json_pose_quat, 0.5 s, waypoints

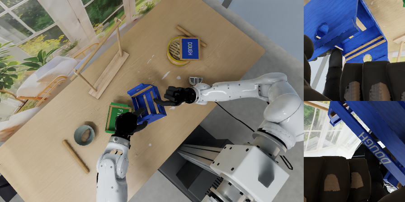R 381 -39 227, 48 77 -42, -33 -29 -90, 44, tips -14 -124 180, -6 -190 185, 3 -140 115, 13 -136 104, 23 -130 90. L 370 74 282, -48 -62 -62, 85 -50 -15, 27, tips -28 134 182, -26 181 185, -9 137 114, 2 136 103, 13 133 91. Camera 287 129 1130, 12 -16 -98, -75 -66 1
{"right": {"position": [0.381, -0.039, 0.227], "rotation": [0.525, -0.794, 0.285, -0.114], "gripper": 0.044, "thumb": [-0.014, -0.124, 0.180], "index": [-0.006, -0.190, 0.185], "middle": [0.003, -0.140, 0.115], "ring": [0.013, -0.136, 0.104], "little": [0.023, -0.130, 0.090]}, "left": {"position": [0.370, 0.074, 0.282], "rotation": [0.153, 0.765, 0.476, -0.406], "gripper": 0.027, "thumb": [-0.028, 0.134, 0.182], "index": [-0.026, 0.181, 0.185], "middle": [-0.009, 0.137, 0.114], "ring": [0.002, 0.136, 0.103], "little": [0.013, 0.133, 0.091]}}

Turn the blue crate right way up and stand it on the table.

{"right": {"gripper": 0.025, "index": [-0.007, -0.190, 0.185]}, "left": {"position": [0.364, 0.068, 0.281], "rotation": [0.154, 0.768, 0.470, -0.407], "gripper": 0.000, "thumb": [-0.019, 0.141, 0.179], "index": [-0.019, 0.173, 0.182]}}
